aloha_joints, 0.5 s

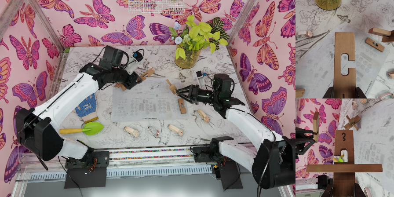R joints 6 59 29 -3 -56 43, 250 -139 178, 37 88 -31, 16 -38 -91, 27. L joints -31 83 72 -37 21 12, 308 49 220, 35 -63 -69, -80 -58 13, 27. Camera -130 30 825, 48 -3 -88, -4 -100 1
[-0.544, 1.450, 1.259, -0.647, 0.364, 0.208, 0.29, 0.104, 1.036, 0.499, -0.060, -0.982, 0.746, 0.29]

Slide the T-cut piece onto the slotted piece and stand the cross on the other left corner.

[-0.684, 1.522, 1.406, -0.709, 0.495, 0.133, 0.16, 0.104, 1.037, 0.499, -0.060, -0.982, 0.746, 0.16]
